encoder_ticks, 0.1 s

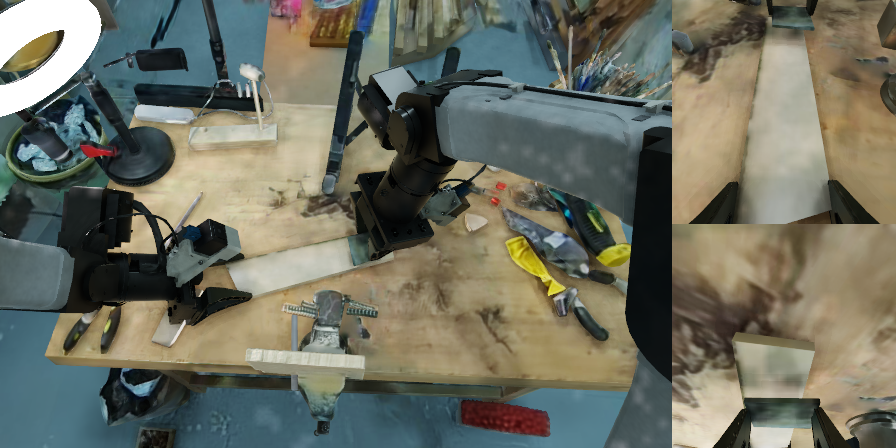R joints 25 115 80 -53 -15 97, 325 -72 43, -7 26 -96, -95 -30 -1, 41. L joints -5 106 34 8 54 57, 290 108 13, 19 -83 -53, -97 -23 2, 58. Camera 54 -4 570, 49 -4 -87, -4 -100 2
2329,3352,2960,1447,1872,3153,41,1993,3253,2436,2142,2663,2702,58

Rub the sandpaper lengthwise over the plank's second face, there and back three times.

2340,3389,3010,1430,1878,3123,29,1993,3253,2436,2142,2663,2702,45
